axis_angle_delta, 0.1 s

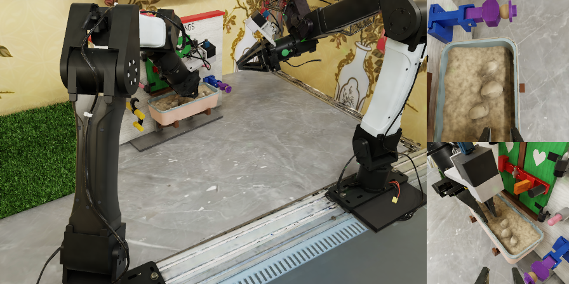R 369 -180 209, 38 86 -34, 91 -41 0, 19. L 403 -46 143, 28 -54 -80, -96 -19 -22, 18. Camera -355 291 545, 73 -39 -56, -47 -88 0

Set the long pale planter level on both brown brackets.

right position: 0.0 0.0 0.0; rotation: -0.79 -0.08 -0.60 0.1; gripper: 1.9
left position: -2.4 2.5 1.2; rotation: 0.57 0.81 0.15 5.7; gripper: 4.0
